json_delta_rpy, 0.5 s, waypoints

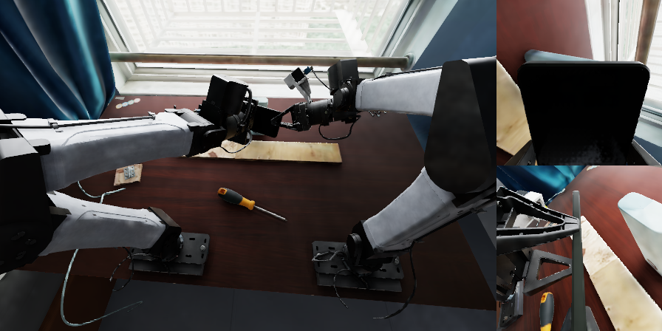R 317 -30 161, 8 92 -38, 75 -30 -58, 8. L 331 44 158, 76 -29 -57, 54 -21 82, 73. Camera -86 2 568, 53 7 -84, 7 -100 -4

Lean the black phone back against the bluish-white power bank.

{"right": {"position": {"x": 1.8, "y": -1.1, "z": 0.2}, "rotation": {"roll": -0.2, "pitch": -0.2, "yaw": -0.5}, "grip": 0.00}, "left": {"position": {"x": -1.8, "y": -1.3, "z": -1.6}, "rotation": {"roll": 0.5, "pitch": 0.5, "yaw": -1.1}, "grip": 1.00}}
